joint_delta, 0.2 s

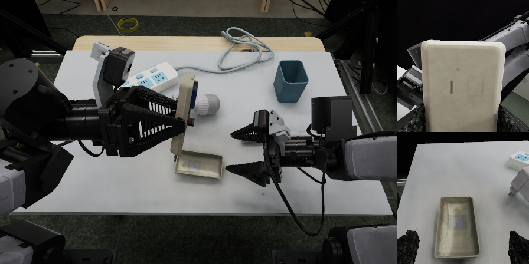R joints 4 78 16 10 -68 -50, 209 -79 83, 17 94 -30, 98 -18 1, 75. L joints -20 55 18 46 70 -40, 160 22 259, 0 -100 6, -86 3 51, 56. Camera -70 -5 567, 56 0 -83, 0 -100 1

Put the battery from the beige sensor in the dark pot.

R499316530340409688501 L500501500500500500459
